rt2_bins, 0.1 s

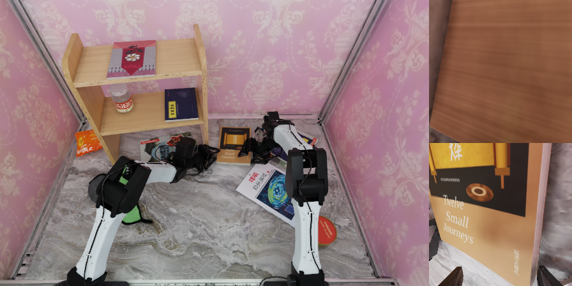R 483 -189 36, 11 52 -85, -12 -84 -53, 61. L 507 -62 28, 55 -72 -42, 25 -34 91, 44. Camera -121 -53 877, 63 0 -78, 0 -100 0

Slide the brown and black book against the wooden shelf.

0 125 130 128 128 128 124 85 123 128 128 128 129 123 131
